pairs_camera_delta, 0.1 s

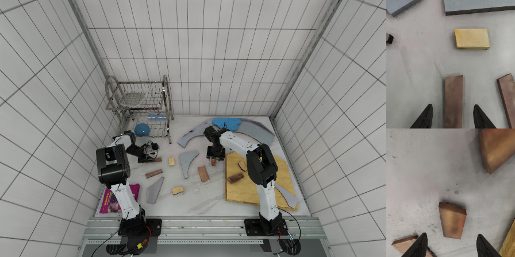R 130 188 951, -1 64 77, 99 12 -8, 52. L -243 178 957, 61 42 67, 16 76 -62, 48. Camera 892, 0 -64 -77

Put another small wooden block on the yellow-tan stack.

R: position x=+1 y=-1 z=+0 rotation rx=+0.3 ry=+0.2 rz=-0.2 grip=-1 | L: position x=+0 y=+0 z=+0 rotation rx=-0.1 ry=+0.1 rz=-0.1 grip=-1
